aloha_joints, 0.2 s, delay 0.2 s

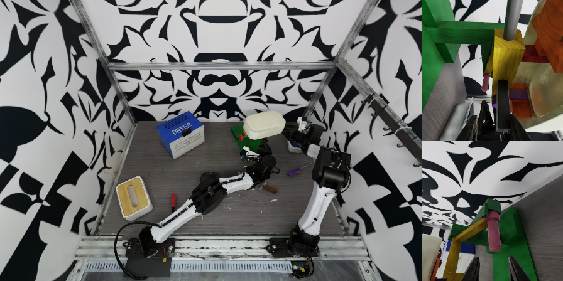R joints -19 128 84 21 -56 44, 572 -358 135, 77 61 -22, 13 -48 -87, 33. L joints -60 157 127 28 -50 -95, 455 -228 142, 98 -17 -3, 3 3 100, 34. Camera -115 53 894, 62 -1 -78, 0 -100 0
[-1.055, 2.740, 2.212, 0.480, -0.867, -1.659, 0.36, -0.335, 2.237, 1.460, 0.369, -0.974, 0.766, 0.35]

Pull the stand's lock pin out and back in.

[-1.127, 2.634, 1.997, 0.625, -0.950, -1.652, 0.36, -0.349, 2.189, 1.425, 0.339, -1.007, 0.733, 0.35]
